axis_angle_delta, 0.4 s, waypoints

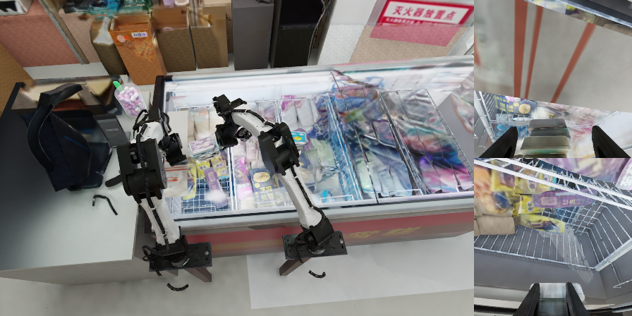R 427 70 6, -6 35 -94, -96 -27 -3, 26. L 386 228 33, 14 -28 -95, 96 28 6, 73. Camera -165 35 956, 49 -3 -87, -8 -100 -2

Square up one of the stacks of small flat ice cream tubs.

right position: 0.0 0.0 0.0; gripper: 2.6
left position: -0.3 -1.3 -2.1; rotation: -0.89 0.14 -0.43 3.2; gripper: 2.9
